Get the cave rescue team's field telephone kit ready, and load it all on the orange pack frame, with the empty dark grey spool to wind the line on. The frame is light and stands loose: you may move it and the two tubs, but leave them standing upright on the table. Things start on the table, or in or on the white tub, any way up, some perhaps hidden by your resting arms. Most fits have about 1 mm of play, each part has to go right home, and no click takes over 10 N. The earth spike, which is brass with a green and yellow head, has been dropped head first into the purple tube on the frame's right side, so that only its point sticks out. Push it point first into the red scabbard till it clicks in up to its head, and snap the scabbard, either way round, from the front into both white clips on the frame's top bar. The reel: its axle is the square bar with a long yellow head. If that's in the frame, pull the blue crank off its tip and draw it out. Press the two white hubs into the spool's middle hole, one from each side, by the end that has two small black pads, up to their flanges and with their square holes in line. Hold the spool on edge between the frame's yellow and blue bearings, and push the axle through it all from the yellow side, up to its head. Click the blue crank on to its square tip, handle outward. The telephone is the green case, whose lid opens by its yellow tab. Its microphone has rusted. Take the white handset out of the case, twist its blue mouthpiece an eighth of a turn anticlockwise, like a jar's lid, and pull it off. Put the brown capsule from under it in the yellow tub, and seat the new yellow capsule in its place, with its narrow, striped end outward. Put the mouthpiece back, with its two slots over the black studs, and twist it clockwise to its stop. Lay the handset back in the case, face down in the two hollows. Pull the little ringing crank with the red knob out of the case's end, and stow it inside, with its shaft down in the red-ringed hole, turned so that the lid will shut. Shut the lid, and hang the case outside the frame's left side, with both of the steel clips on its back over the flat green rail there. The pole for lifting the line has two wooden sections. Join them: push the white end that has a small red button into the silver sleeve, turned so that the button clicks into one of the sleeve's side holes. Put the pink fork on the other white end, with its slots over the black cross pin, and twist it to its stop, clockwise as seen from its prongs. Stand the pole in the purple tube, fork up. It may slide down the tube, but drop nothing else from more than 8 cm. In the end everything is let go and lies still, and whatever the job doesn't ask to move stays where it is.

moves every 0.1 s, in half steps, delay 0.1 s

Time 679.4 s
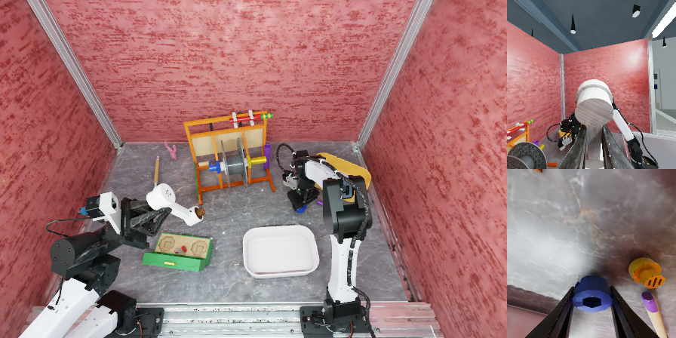C550 R545720381499600499585502552052 L456615320586455524528503404018

R504504495498500497529 L516482507489508497490
R503500501500500500500 L508492509489502497490
L499502510492498498490
L498502508493498497490
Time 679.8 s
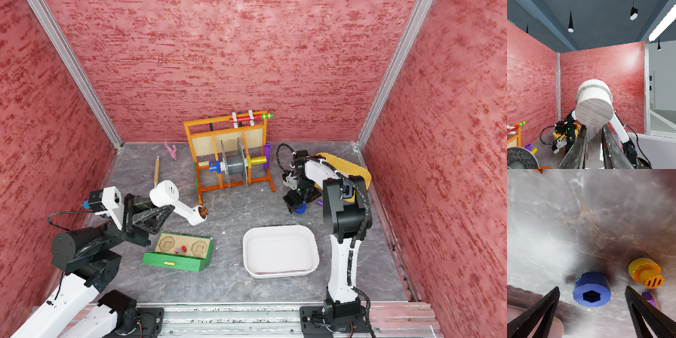C550 R545720381499600499585502552087 L458613320587456521524500403018

L496498505
L496498505
R502484496 L496498505
R501468497 L496498505
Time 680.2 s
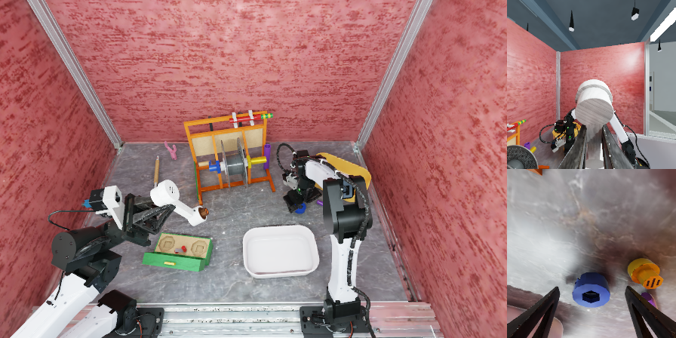C550 R545720381499600499585502552087 L458613320587456522523499403018

R501444497 L498498504
R500424500 L498498504
R475406497504506507500 L498498504
R450396491507510515500 L496498505
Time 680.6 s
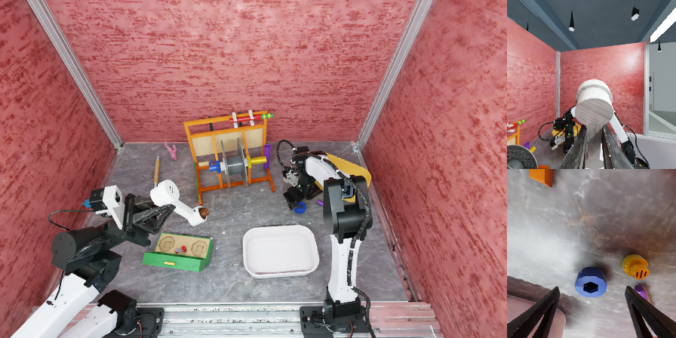C550 R544715382499600499585502552087 L458613320587456522523498403018

R410382483509518530500 L496498505
R378374476509524541500 L496498505
R357370466505526551500 L496498505
R355368458500526554500 L498498504
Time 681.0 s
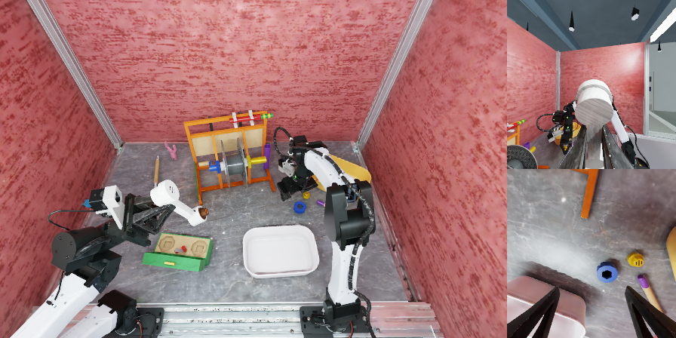C550 R533700382486599504588511546087 L458613320587456522523498403018

R363366448496526554500 L498498504
R369364439492524556500 L498498504
R375362426486522558460 L496498505
R380358419483518557460 L496498505
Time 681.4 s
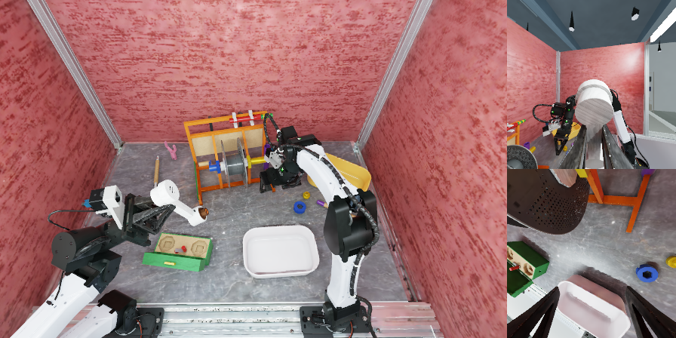C550 R513683376462592507587533537078 L458613320587456522523498403018

R388354409480514555462 L496498505
R395354402475512555482 L498498504
R405354391471508553491 L498498504
R416352385469504552500 L496498505
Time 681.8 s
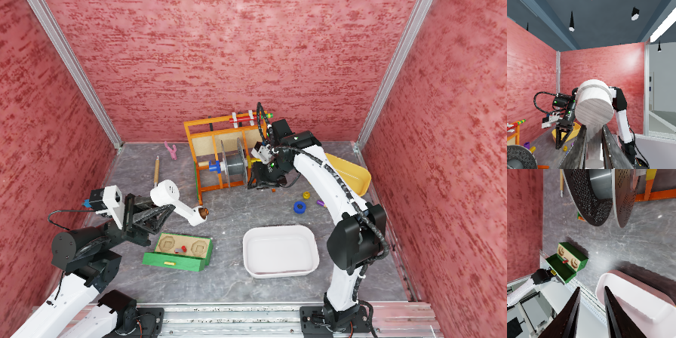C550 R496664364441581503578556528031 L458613320587456522523498403018

R426352376466500551500 L496498505
R437352370464496548500 L496498505
R450356364462492545500 L498498504
R459358364461488543500 L498498504
